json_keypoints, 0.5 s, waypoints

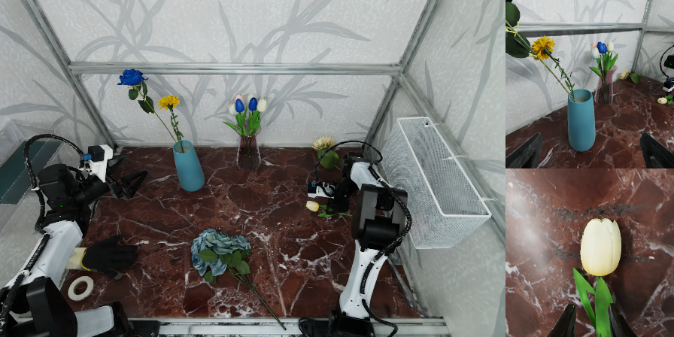R 398 -345 38, 2 22 -98, 97 -25 -4, 28. L 378 282 299, 76 -64 -10, -65 -76 2, 95. Camera -115 -63 885, 64 0 -77, 0 -100 0
{"right": {"points": [396.2, -371.3, 154.8, 375.1, -339.0, 38.6, 421.5, -351.2, 36.7]}, "left": {"points": [287.2, 359.1, 310.5, 341.3, 238.1, 300.1, 415.3, 325.6, 297.7]}}

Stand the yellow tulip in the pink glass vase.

{"right": {"points": [400.4, -362.3, 131.4, 382.6, -330.8, 14.4, 429.1, -343.2, 13.9]}, "left": {"points": [287.1, 359.3, 310.4, 341.2, 238.3, 300.0, 415.3, 326.0, 297.7]}}
